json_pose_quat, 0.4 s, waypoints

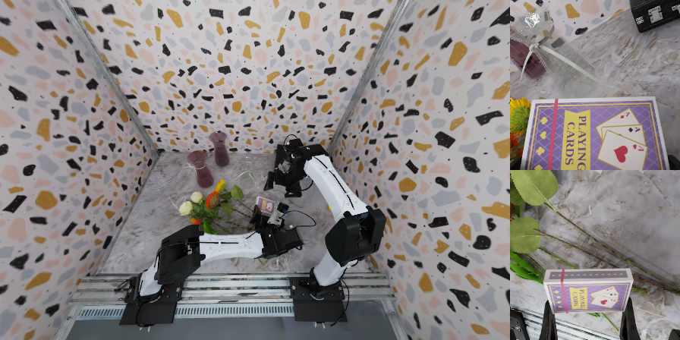R 317 -159 220, 5 40 -92, -7 -91 -40, 98. L 268 -115 139, 95 7 -31, -8 -89 -44, 88. Camera -54 -52 793, 64 -3 -76, -1 -100 2
{"right": {"position": [0.317, -0.159, 0.220], "rotation": [0.203, -0.978, 0.038, -0.015], "gripper": 0.098}, "left": {"position": [0.268, -0.115, 0.139], "rotation": [0.162, -0.791, 0.165, -0.566], "gripper": 0.088}}

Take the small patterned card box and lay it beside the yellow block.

{"right": {"position": [0.314, -0.158, 0.220], "rotation": [0.205, -0.978, 0.038, -0.006]}, "left": {"position": [0.266, -0.121, 0.144], "rotation": [0.151, -0.789, 0.161, -0.573], "gripper": 0.082}}
